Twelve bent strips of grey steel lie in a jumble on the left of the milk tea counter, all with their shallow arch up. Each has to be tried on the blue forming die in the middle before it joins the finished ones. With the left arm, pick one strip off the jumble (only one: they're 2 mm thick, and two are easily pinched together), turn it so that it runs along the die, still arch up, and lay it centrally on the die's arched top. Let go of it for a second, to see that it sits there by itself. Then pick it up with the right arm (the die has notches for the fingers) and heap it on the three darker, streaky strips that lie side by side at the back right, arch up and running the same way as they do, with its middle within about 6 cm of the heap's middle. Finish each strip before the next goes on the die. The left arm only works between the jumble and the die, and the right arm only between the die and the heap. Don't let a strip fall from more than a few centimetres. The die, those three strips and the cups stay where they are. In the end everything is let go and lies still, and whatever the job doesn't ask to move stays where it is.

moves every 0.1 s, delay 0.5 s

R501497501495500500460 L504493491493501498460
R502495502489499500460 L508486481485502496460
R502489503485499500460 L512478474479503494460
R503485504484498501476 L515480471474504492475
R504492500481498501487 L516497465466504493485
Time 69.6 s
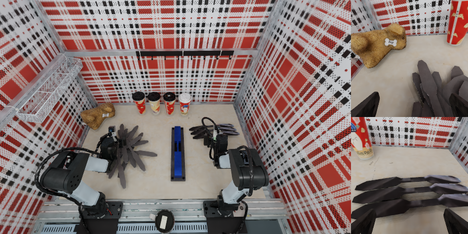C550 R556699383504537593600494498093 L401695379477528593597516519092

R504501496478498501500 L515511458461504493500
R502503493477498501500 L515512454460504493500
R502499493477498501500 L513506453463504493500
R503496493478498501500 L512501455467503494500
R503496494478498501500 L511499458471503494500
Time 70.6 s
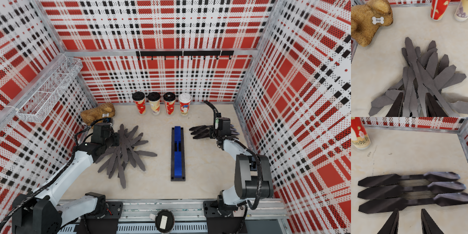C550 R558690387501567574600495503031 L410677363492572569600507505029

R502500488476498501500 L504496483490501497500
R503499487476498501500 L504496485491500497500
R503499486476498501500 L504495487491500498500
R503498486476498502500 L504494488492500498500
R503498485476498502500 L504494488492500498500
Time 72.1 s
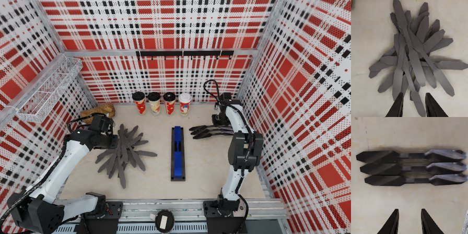C550 R560685387498597525600499510031 L414673350500590544600500500029

hold
hold
hold
hold
L499508510498496499500
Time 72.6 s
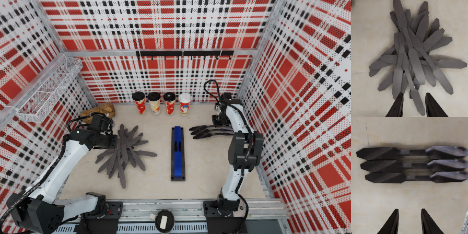C550 R560685386498597523600500510031 L414673349500590543600500500029

L497516520496493497500
L495524530495489496500
L494525535495487495500
L494522535497487495500
L494519535499487494500
L495516530499489495500
L495514526499490495500
L496511522500491496500
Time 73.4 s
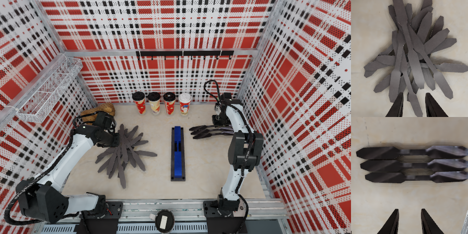C550 R560685386497597523600500510031 L414680355499594535600498508029

L495511518500492497500
L495509515500493498500
L495508514499494498500
L495507512499495498500
L495507510499496498500
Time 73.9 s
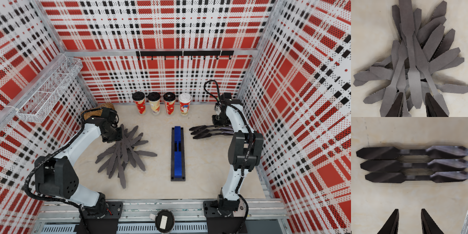C550 R560685386497597523600500510031 L412688366500595530598494521029

L495507508499496499500
L496507508499496499500
L496507509499496499500
L495507509499496499500
L495506506500497499500
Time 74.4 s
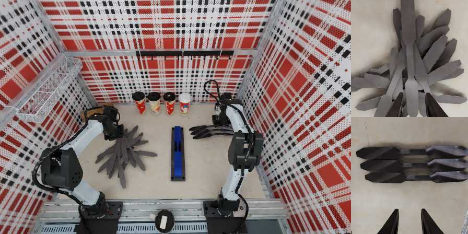C550 R560685386497597523600500510031 L412691371500596528596492527029

L495504504
L496503502
L496503501
L496503501
L496503500
